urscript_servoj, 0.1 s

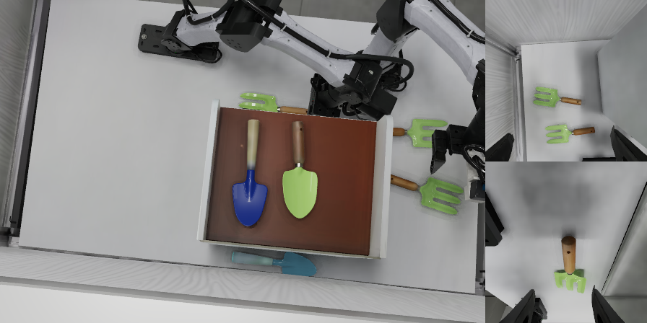R joints 73 128 111 -89 5 -15, 121 120 93, 0 -27 -96, 100 -2 0, 55. L joints 40 89 111 -89 18 36, 274 389 321, 48 -1 -88, 0 -100 1, 92. Camera 484 9 1367, -15 -2 -99, -16 99 0
servoj([1.2698, 2.2314, 1.9425, -1.5551, 0.0891, -0.2578]) # right
rq_move(101) # right
servoj([0.6898, 1.5617, 1.9289, -1.5537, 0.3212, 0.6292]) # left
rq_move(0) # left

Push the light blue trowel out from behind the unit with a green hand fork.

servoj([1.2791, 2.2965, 2.0137, -1.6072, 0.1353, -0.2898]) # right
rq_move(98) # right
